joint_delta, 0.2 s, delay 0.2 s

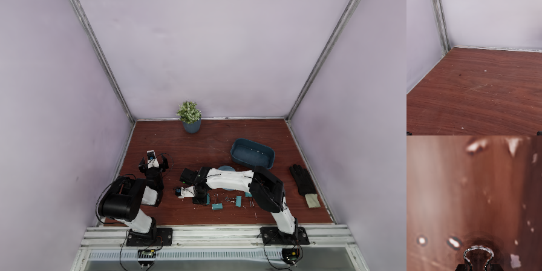R joints 67 121 89 -51 -3 -23, 164 88 22, -1 14 -99, 100 -2 -1, 14. L joints -7 90 10 73 -26 2, 354 333 119, 94 32 -12, 31 -95 -9, 87. Camera -122 53 874, 64 1 -77, -1 -100 -1

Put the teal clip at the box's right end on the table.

R501508495521498497495
